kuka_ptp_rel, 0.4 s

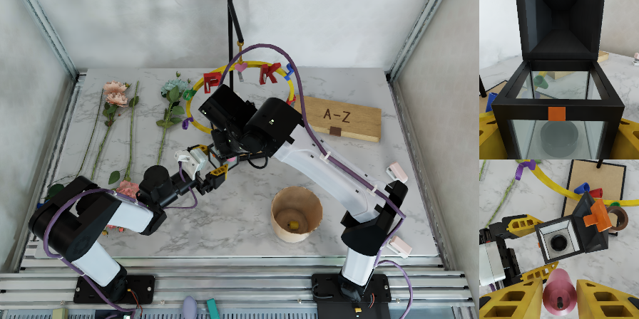R joints 57 103 119 -78 17 30, 272 3 292, 50 21 -84, 36 -93 -1, 23. L joints -32 94 20 72 17 1, 305 43 152, 63 -77 -3, -77 -63 0, 61. Camera -158 -9 950, 50 -1 -87, -1 -100 1

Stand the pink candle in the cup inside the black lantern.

R: PTP_REL {A1 -0.03, A2 -0.40, A3 -0.81, A4 0.07, A5 -0.42, A6 0.09}
R: GRIP(0.0)
L: GRIP(20.8)
